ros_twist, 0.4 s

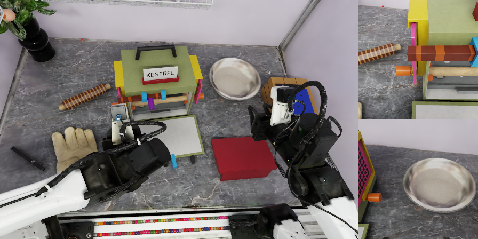R 296 -262 230, 92 14 -38, 15 -99 0, 41. L 263 108 190, 89 14 -44, 15 -99 -2, 37. Camera 12 22 734, 44 -10 -89, -5 -99 9

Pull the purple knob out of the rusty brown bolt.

right_twist: {linear: {x: 0.000, y: 0.000, z: 0.000}, angular: {x: 0.00, y: -0.01, z: 0.00}}
right_gripper: {position: 0.040}
left_twist: {linear: {x: -0.029, y: -0.113, z: 0.021}, angular: {x: -0.03, y: 0.02, z: -0.07}}
left_gripper: {position: 0.036}
